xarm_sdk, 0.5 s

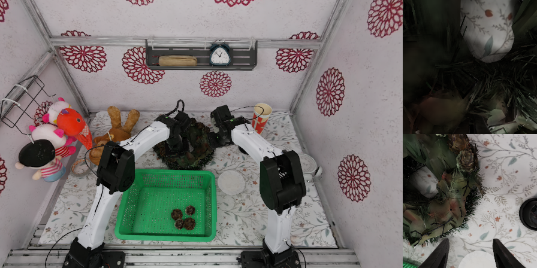R 436 -135 134, 43 14 -89, 29 -96 -1, 56. L 418 26 50, 7 -15 -99, 15 -98 16, 0. Camera -140 -56 873, 65 -1 -76, 0 -100 1
right.set_servo_cartesian([436.2, -135.3, 134.2, -179.2, -27.0, 16.3])
right.set_gripper_position(505)
left.set_servo_cartesian([418.2, 25.6, 49.6, 170.5, -2.8, 9.1])
left.set_gripper_position(0)

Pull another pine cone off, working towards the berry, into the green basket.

right.set_servo_cartesian([548.2, -95.7, 114.3, -179.8, -29.2, 21.6])
right.set_gripper_position(535)
left.set_servo_cartesian([415.1, 29.0, 19.9, 172.7, -1.5, 8.9])
